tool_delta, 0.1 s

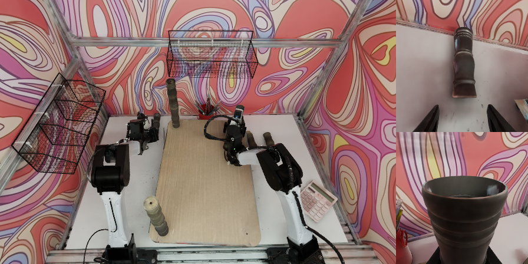R 201 740 694, 32 0 95, 95 -1 -32, 36. L -237 842 679, 13 60 79, 96 -26 4, 55. Camera 894, 0 78 63, 100 -1 0

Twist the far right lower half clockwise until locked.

R496499500495501502495 L500500500500500500501
